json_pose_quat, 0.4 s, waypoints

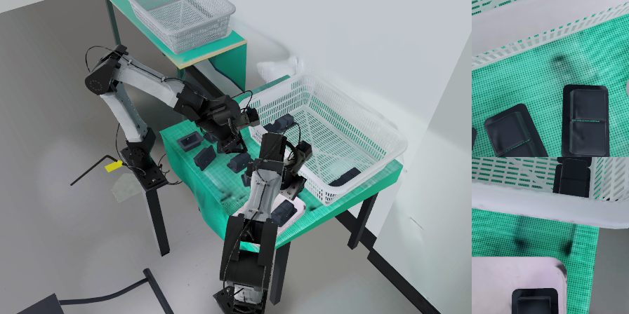R 282 -116 180, 64 12 -76, 21 -98 3, 50. L 264 116 143, 60 -16 -79, -30 -95 -3, 51. Camera -263 -656 1124, 37 56 -74, 84 -55 0
{"right": {"position": [0.282, -0.116, 0.180], "rotation": [0.026, -0.932, -0.106, -0.347], "gripper": 0.050}, "left": {"position": [0.264, 0.116, 0.143], "rotation": [0.037, 0.934, -0.145, 0.324], "gripper": 0.051}}

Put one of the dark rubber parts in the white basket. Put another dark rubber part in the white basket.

{"right": {"position": [0.219, -0.124, 0.158], "rotation": [0.036, -0.918, -0.096, -0.383], "gripper": 0.051}, "left": {"position": [0.221, 0.098, 0.109], "rotation": [0.052, 0.922, -0.157, 0.350]}}
